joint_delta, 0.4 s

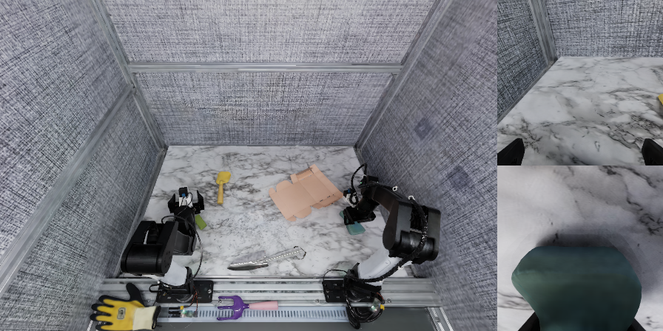R joints -18 97 57 -51 0 -28, 262 -387 21, -2 0 -100, 17 -99 0, 58. L joints -1 89 9 70 -16 3, 349 343 106, 95 26 -16, 24 -96 -10, 93. Camera -124 72 881, 64 0 -77, 0 -100 0

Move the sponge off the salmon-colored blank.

R497500499502500497512
